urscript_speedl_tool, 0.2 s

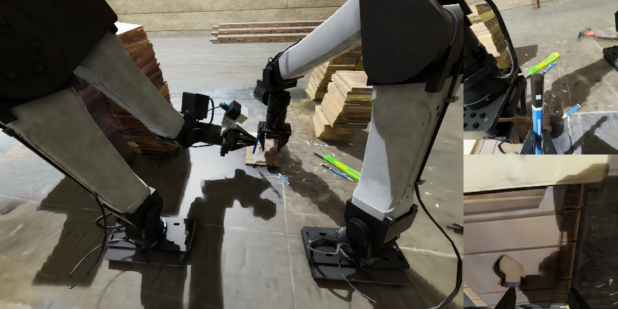R 128 381 380, 0 99 -15, 98 -3 -22, 48. L 54 298 331, 98 22 -3, -7 17 -98, 7. Camera 418, -2 73 68, 100 3 0

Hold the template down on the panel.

speedl(in_tool([-0.001, 0.002, 0.002, 0.00, 0.00, 0.01]), a=5) # right
rq_move(127) # right
speedl(in_tool([-0.003, 0.007, 0.021, -0.02, 0.00, 0.15]), a=5) # left
rq_move(255) # left
